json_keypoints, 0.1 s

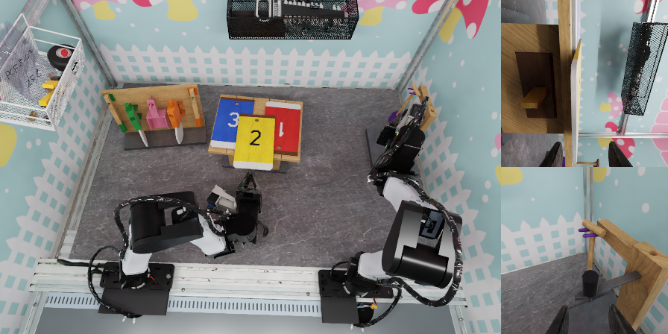R 416 -437 216, 90 -38 -19, -39 -92 1, 33. L 256 -6 147, 100 -4 1, -1 4 100, 37. Camera -139 -19 922, 48 2 -87, 4 -100 0
{"right": {"points": [307.0, -391.0, 239.4, 425.8, -412.0, 216.2, 405.3, -461.1, 216.6]}, "left": {"points": [136.5, -1.1, 145.5, 256.1, -5.2, 175.1, 256.6, -7.5, 118.6]}}

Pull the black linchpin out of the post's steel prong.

{"right": {"points": [302.9, -390.6, 252.8, 423.0, -412.9, 239.1, 402.0, -462.0, 238.7]}, "left": {"points": [141.4, -3.4, 138.2, 261.3, -8.9, 166.9, 261.3, -8.4, 109.5]}}
